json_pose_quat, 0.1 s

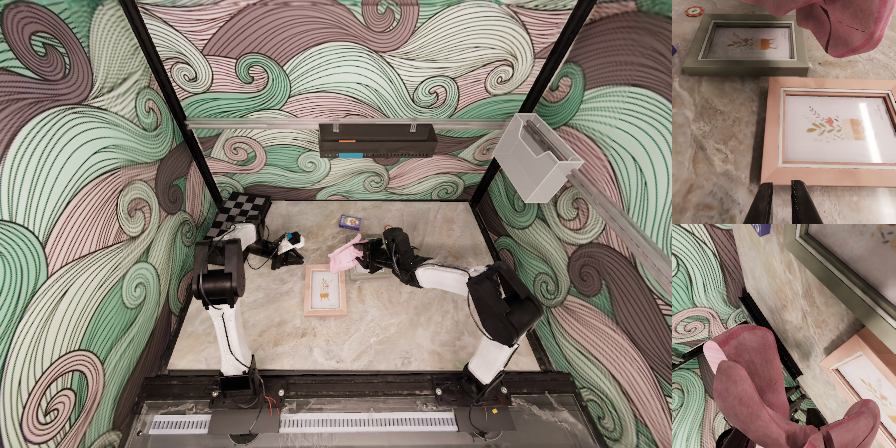R 393 -5 131, 56 68 -47, -59 -7 -80, 29. L 388 189 87, 3 -81 -58, -100 -4 0, 13. Camera -129 69 885, 65 -1 -76, -1 -100 0
{"right": {"position": [0.393, -0.005, 0.131], "rotation": [0.509, -0.730, 0.452, -0.068], "gripper": 0.029}, "left": {"position": [0.388, 0.189, 0.087], "rotation": [0.318, 0.642, -0.614, 0.331], "gripper": 0.013}}

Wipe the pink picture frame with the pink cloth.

{"right": {"position": [0.391, 0.007, 0.127], "rotation": [0.508, -0.729, 0.453, -0.067], "gripper": 0.022}, "left": {"position": [0.389, 0.184, 0.079], "rotation": [0.320, 0.641, -0.616, 0.329], "gripper": 0.012}}
